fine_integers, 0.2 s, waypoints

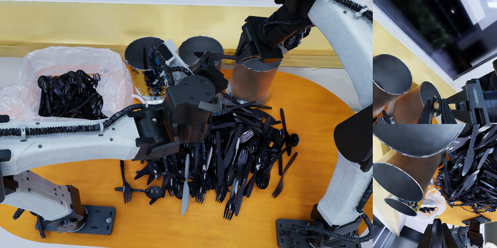R 360 -90 232, 11 49 -86, -89 -33 -31, 11. L 301 -7 289, 99 -13 -5, -4 -63 78, 11. Camera -97 -1 711, 48 5 -87, 7 -100 -2
36026,-8999,23234,-22138,14245,2423,1079,30098,-653,28939,17532,7044,15658,1057

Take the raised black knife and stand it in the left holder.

36052,-9014,23264,-22137,14244,2397,0,30098,-653,28939,17521,7041,15664,0
